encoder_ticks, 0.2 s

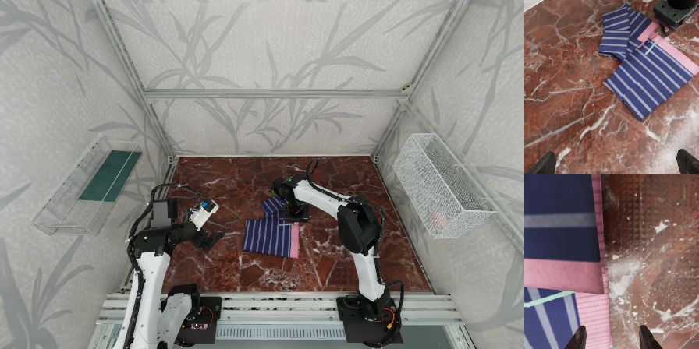R joints 39 123 99 -76 9 46, 305 -92 58, -4 -21 -98, -10 -97 22, 38. L joints 6 48 52 -59 36 40, 214 227 214, 51 -53 -68, -71 -70 0, 93. Camera -114 49 887, 63 1 -77, 1 -100 -1
2491,3446,3175,1185,2147,2571,38,2115,2596,2636,1378,2452,2506,93

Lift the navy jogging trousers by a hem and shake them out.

2495,3451,3151,1212,2143,2575,38,2115,2596,2636,1378,2452,2506,93
